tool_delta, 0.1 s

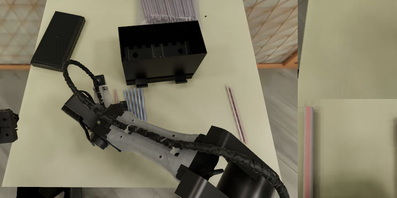R -103 621 206, -12 85 51, 98 0 22, 80. L -307 489 140, -5 86 50, 99 -1 11, 17. Camera 641, 4 93 37, 100 -4 0

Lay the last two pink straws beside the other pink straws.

R493503505498498499501 L500500500500500500501
